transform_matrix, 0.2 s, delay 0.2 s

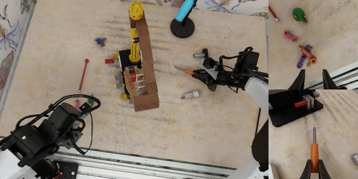R 443 -212 43, 23 81 -54, 96 -28 0, 14. L 168 225 86, 24 -3 -97, -56 -82 -11, 31. Camera 159 1 764, 25 4 -97, 13 -99 -1
right matrix: 0.150 0.961 0.234 0.443 0.519 -0.278 0.808 -0.212 0.841 0.000 -0.541 0.043; gripper: 0.014
left matrix: 0.795 -0.559 0.236 0.168 -0.570 -0.821 -0.028 0.225 0.210 -0.113 -0.971 0.086; gripper: 0.031

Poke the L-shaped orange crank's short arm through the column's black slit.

right gripper: 0.000
left matrix: 0.808 -0.561 0.178 0.151 -0.577 -0.815 0.049 0.238 0.118 -0.143 -0.983 0.067; gripper: 0.030
